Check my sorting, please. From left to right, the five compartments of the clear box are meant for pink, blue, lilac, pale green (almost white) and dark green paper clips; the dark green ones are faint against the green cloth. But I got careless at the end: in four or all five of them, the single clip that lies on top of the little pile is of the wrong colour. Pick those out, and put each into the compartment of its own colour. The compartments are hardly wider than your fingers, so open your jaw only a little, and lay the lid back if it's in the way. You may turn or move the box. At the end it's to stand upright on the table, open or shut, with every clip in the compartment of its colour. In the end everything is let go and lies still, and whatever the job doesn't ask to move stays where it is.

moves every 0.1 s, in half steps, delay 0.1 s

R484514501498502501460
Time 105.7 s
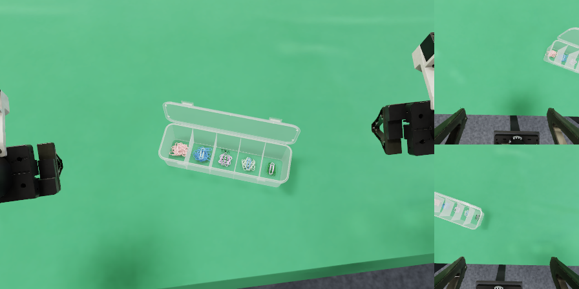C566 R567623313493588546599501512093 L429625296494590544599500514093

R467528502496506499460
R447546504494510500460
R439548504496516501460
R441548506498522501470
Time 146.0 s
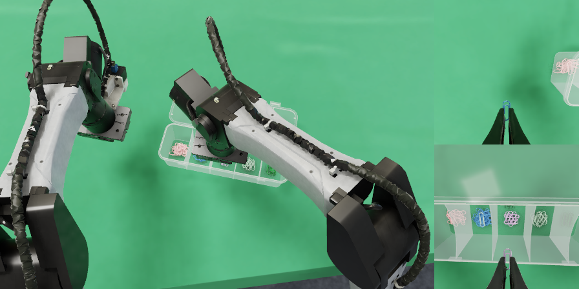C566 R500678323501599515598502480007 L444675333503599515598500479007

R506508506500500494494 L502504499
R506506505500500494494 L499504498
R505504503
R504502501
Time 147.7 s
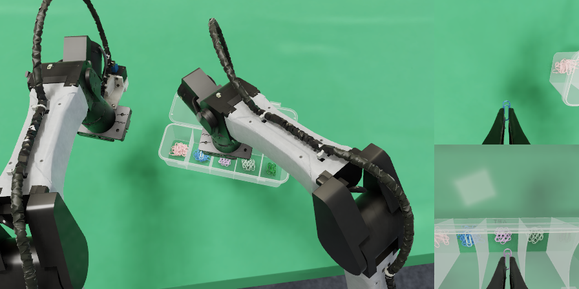C566 R504687328506599513598497478007 L444675333504599514598499479007

R490554503504498505494
R489540505506498506494
R487528506506498506494
R489522505506498505494
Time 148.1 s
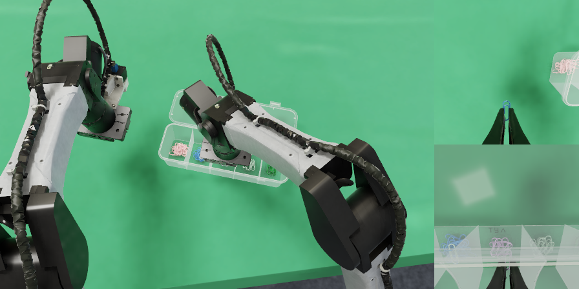C566 R504694327506599514598497479007 L444675333504599514598499479007

R490518503
R496516499
R497514497501500502514
R498512494501500502508
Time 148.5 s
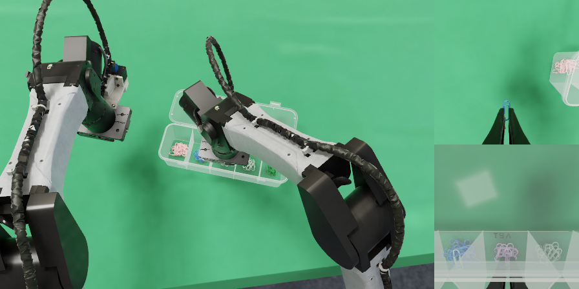C566 R503695329505599516598499479007 L444675333504599514598499479007

R498512494500500500506
R500512494
R499502498
R498494499
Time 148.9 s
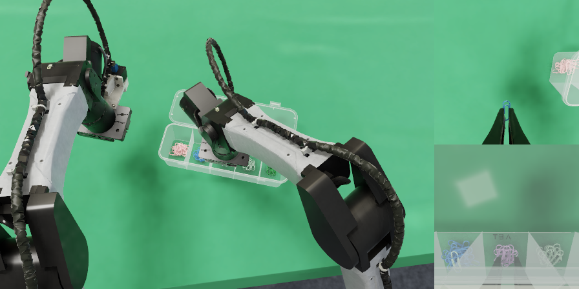C566 R503696329504599516598499479015 L444675333504599514598499479007

R498476501501500502500
R496460501
R496442501
R494426502503500503500
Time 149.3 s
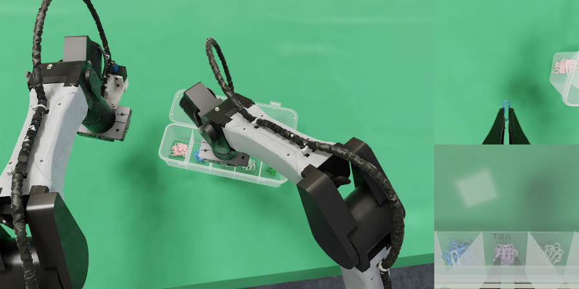C566 R503695329505599515598499479015 L444675333504599514598499479007

R494414495
R496408487
R471408482503500503500
R451418477501500502500
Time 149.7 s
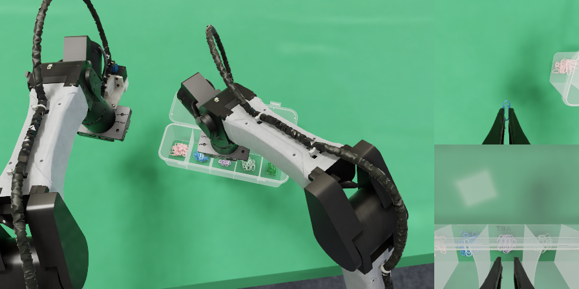C566 R502688329505599515598498479015 L444675333504599514598499479007

R449436476
R458464477
R471492480494504494500
R476502484494506494500
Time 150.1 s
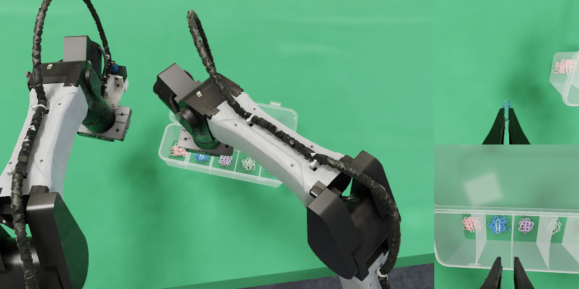C566 R493678328501598519598502482015 L444675333504599514598499479007

R476496489497504497500
R478488490
R481484493
R489490499
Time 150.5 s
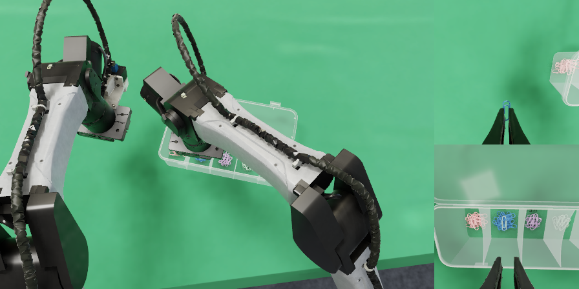C566 R489679326503599516598500481015 L444675333504599514598499479007

R497498503
R502502506
R502500506
R500498508
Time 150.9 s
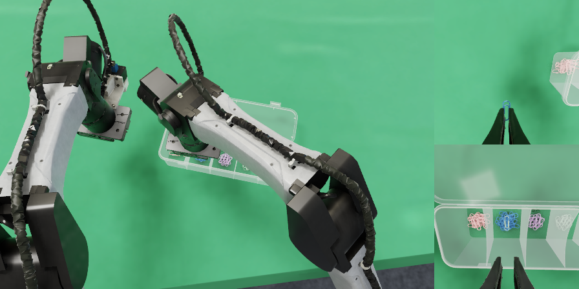C566 R488680326504599516598499480015 L444675333504599514598499479007

R498494507
R498492507
R498490507
R499490504
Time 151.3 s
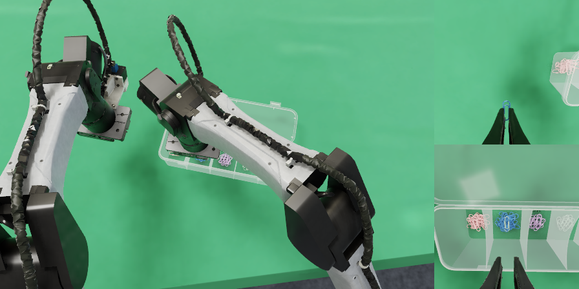C566 R488681327504599515598499480015 L444675333504599514598499479007

R499492504
R501492504
R501492504
R502496501
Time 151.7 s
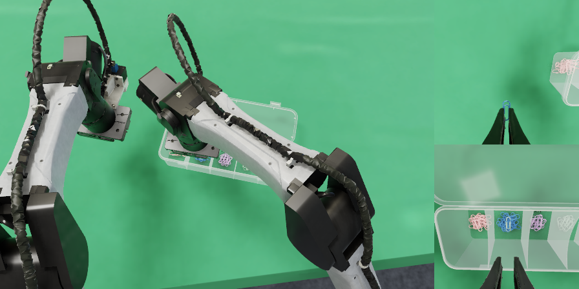C566 R488680327504599516598500480015 L444675333504599514598499479007

hold
hold
hold
hold
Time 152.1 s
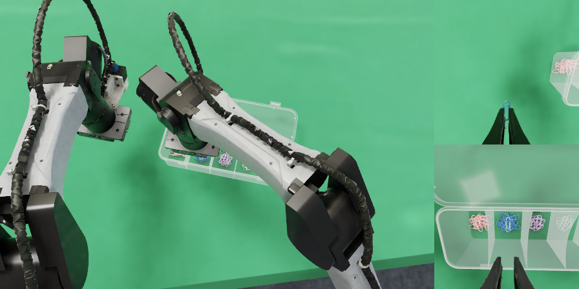C566 R488680327504599516598500480015 L444675333504599514598499479007

hold
R507522508497502497500
R514544517494502495500
R512542517494502495500
R507544515
R497538511
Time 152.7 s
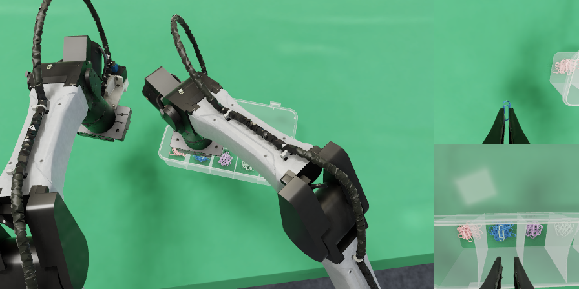C566 R491685329508599513597495478015 L444675333504599514598499479007

R492536509503496503500
R494538506
R494538506
R494534506503496503500
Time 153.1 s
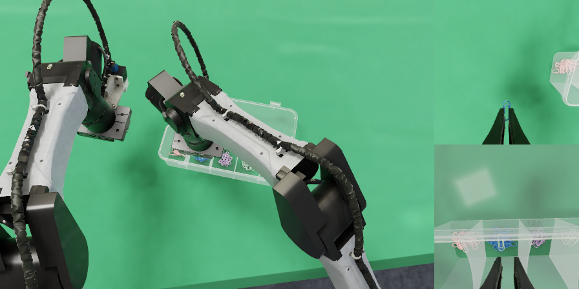C566 R490690330507599513597496478015 L444675333504599514598499479007

R493530504503496503500
R493526504503496503500
R491518505503496503500
R491520505
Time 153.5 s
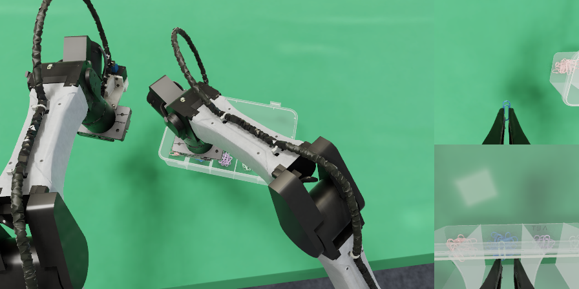C566 R490693330506599514597497478015 L444675333504599514598499479007

R490524503503496503500
R494522500
R495518497
R494510500
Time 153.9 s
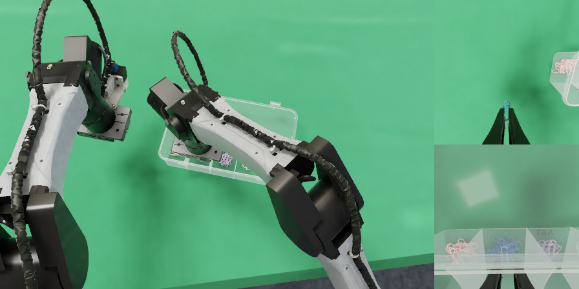C566 R490695331505599515597498478015 L444675333504599514598499479007

R494508500
R496508499
R497508497
R498504499
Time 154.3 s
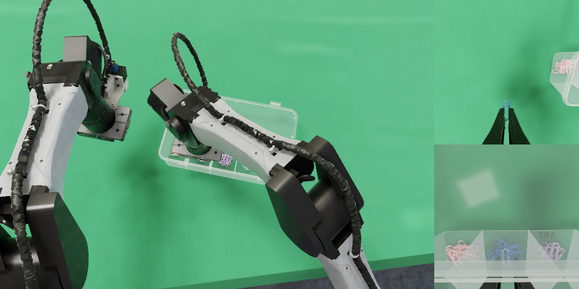C566 R489696331505599515598499478015 L444675333504599514598499479007

hold
hold
hold
hold
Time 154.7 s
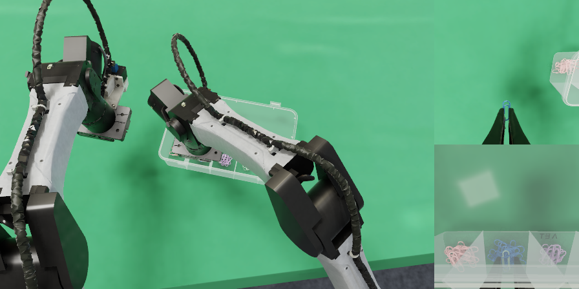C566 R489696331504599516598499479015 L444675333504599514598499479007

hold
R501502498
R501504498
R501504498
R499504498
R499504498500500500484
R501504498498500501484
R503504497498502499494
R503504497498502499494
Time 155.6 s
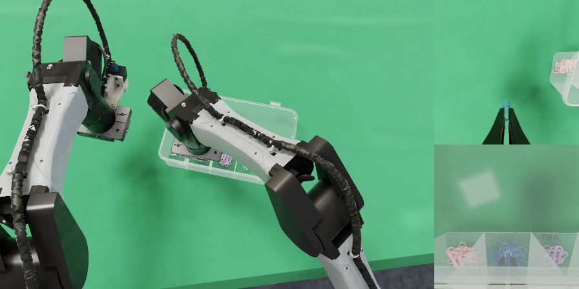C566 R489696332504599516598500479007 L444675333504599514598499479007

R501500496498500499494
R501496498
R499482498500500500494
R500470500
R498454501
R497438503
R495426506
R497424503
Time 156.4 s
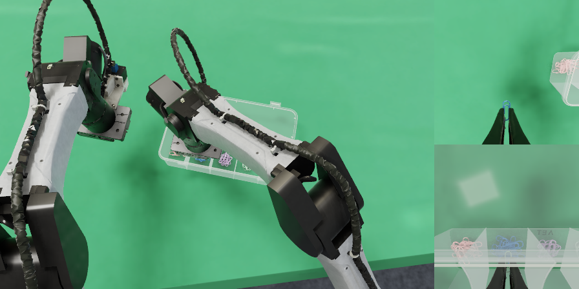C566 R489692332505599516598499479007 L444675333504599514598499479007

R503428495
R508430491498502501494
R508446491
R505452494
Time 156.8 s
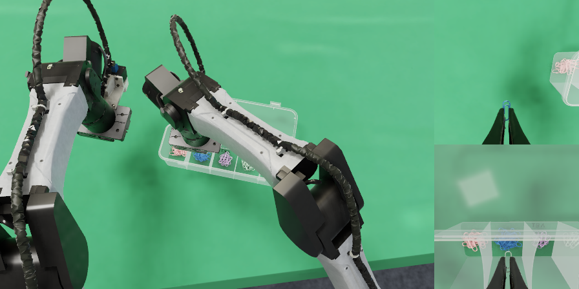C566 R489686332506599515598497479007 L444675333504599514598499479007

R499460496
R498462499504500505494
R494462502506500506494
R495462504506500506494
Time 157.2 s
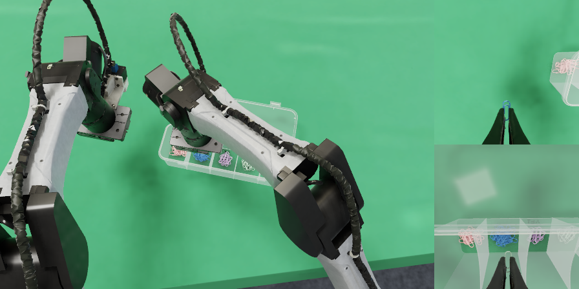C566 R490686331507599513598496479007 L444675333504599514598499479007

R495462504506500506494
R495466504506500506494
R495476504
R498492501
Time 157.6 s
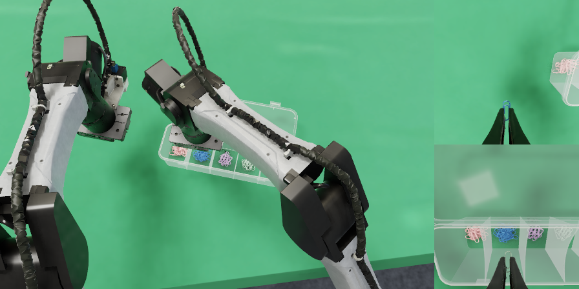C566 R489681331505599516598499479007 L444676333504599514598499479007

R498504501
R499508498
R499508498
R499508498
R500508500
R500508500
R500508500
R500508500
R500508500
R515502495
R529496493
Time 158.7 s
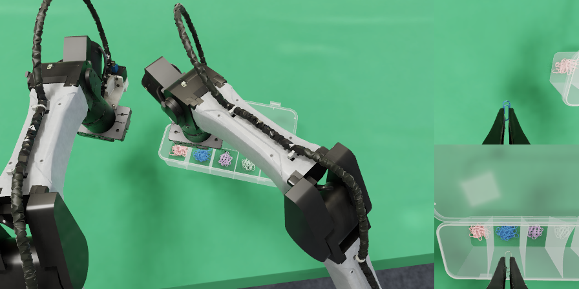C566 R489680331504599516598500479007 L444676333504599514598499479007

R557490487500502500494
R574472488
R565462499509502508494
R564466503511500509494
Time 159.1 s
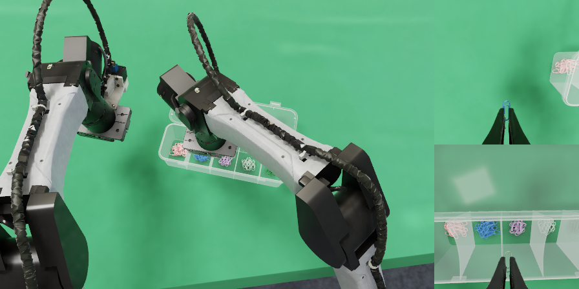C566 R498681327507599512597496478007 L444676333504599514598499479007

R565482499509498508494
R559494494505496503493
R555512496502496501493
R549526497502494501494
